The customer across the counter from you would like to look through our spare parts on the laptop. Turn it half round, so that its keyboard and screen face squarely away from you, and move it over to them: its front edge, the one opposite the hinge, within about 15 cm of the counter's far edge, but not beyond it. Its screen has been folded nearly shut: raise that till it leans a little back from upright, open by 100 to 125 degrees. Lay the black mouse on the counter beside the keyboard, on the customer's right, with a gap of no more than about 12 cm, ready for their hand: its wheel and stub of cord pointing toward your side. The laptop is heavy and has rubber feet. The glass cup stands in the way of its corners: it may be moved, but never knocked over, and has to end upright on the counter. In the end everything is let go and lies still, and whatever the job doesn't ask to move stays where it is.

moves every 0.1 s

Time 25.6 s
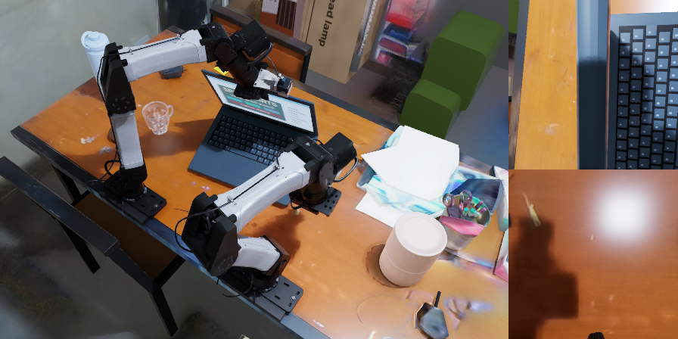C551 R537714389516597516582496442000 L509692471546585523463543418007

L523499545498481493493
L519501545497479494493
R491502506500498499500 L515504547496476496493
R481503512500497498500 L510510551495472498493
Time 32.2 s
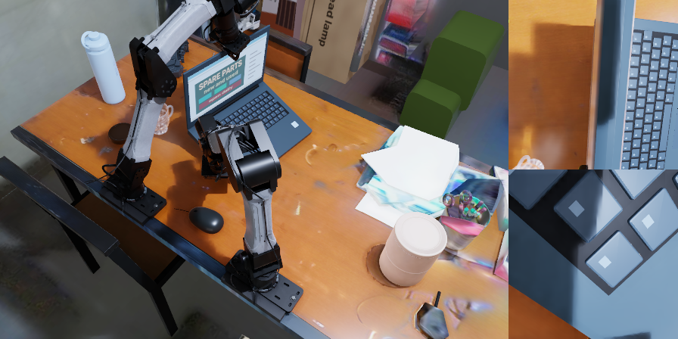C551 R477749444502595530600499497000 L487687506513595529573510433008

R552495528512517499500 L468552507481454503492
R500500500500500500500 L500500500500500500492
R500500500500500500500 L500500500500500500492
R492498499 L503500497
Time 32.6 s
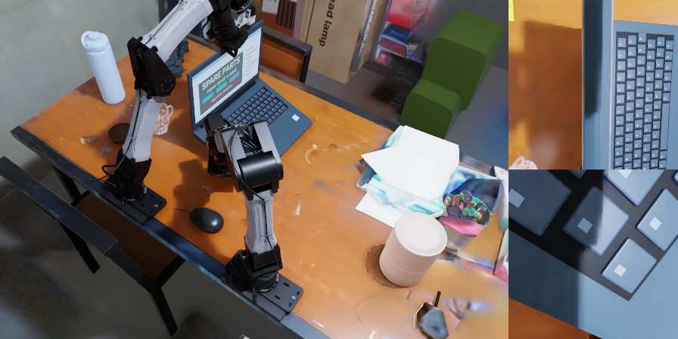C551 R480748446502595532600501493000 L486685509516594530578507438007

L502510498496495503493
R503501499 L499516499494494505493
R504501499 L497523501493493506493
R504501499 L497530505492493507493
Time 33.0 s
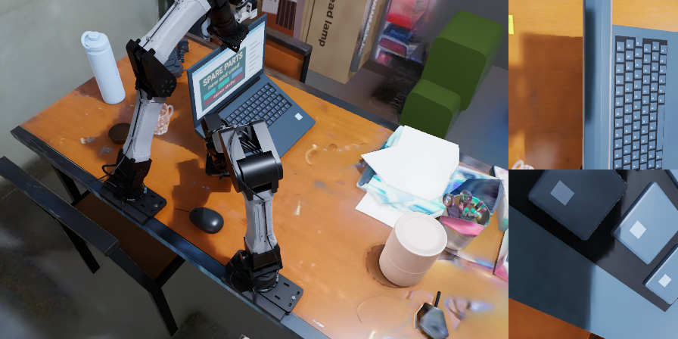C551 R479748446501595532600501493000 L488680507520592533577506436007

R504501499 L496532506492493508493
R503501499 L496533506492493508493
R503501499 L496532506492493508493
R503501499 L496531505492493508493
R502501499 L498529503493494507493
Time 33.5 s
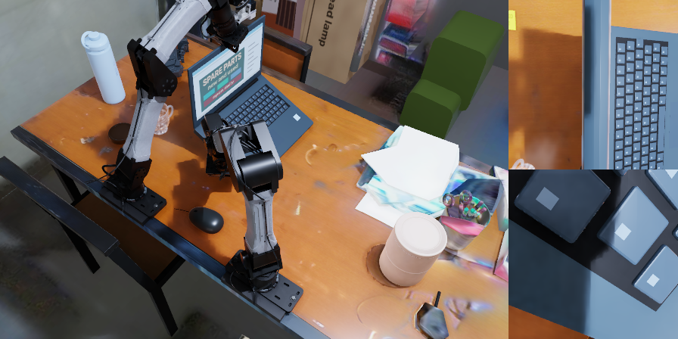C551 R480748446502595532600501493000 L487682509519593532578506438007

R501501499 L499525500493495506493
L498522499494496506493
L498520499494496506493
L498519499494496505493
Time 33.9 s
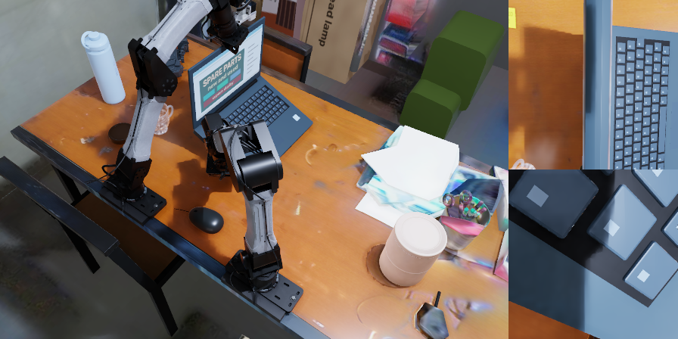C551 R480748446502595532600500493000 L487683509518593532578506438007

L498519498494496505493
L498518498494496505493
R503500500499501499500 L498519498494495504493
R506499502499502498500 L498519498494494504493
R509498504500503498500 L498519498494493504493
R510496507501504497500 L498519498493492503493
R510494509501504498500 L498519498493491503493
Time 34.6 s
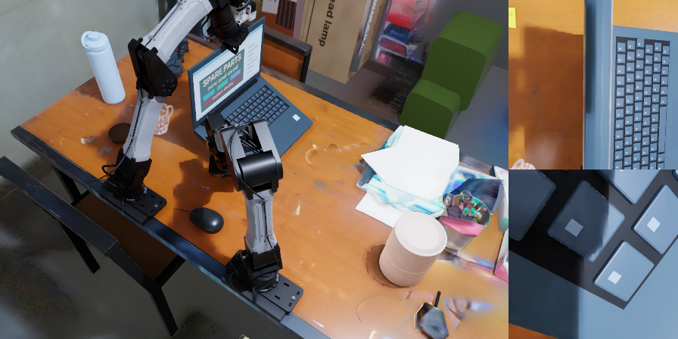C551 R483749446505595531600498491000 L487683509518593532578506438007

R509494510501504497500 L498519498493490502493
R510495509502504499500 L496519498492488502493
R512495511504505499500 L495519498491486501493
R516494514506506500500 L493519498490484501493
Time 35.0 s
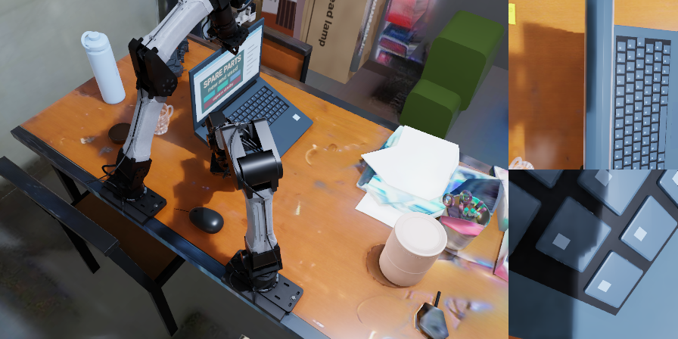C551 R484748446506596529599497489000 L487684509517594531580506440007

R519492517508507500500 L492518496490482500493
R521490521510507501500 L489517496489480499493
R521488525511508502500 L485515496487478498493
R523485531513508503500 L481513495486474497493
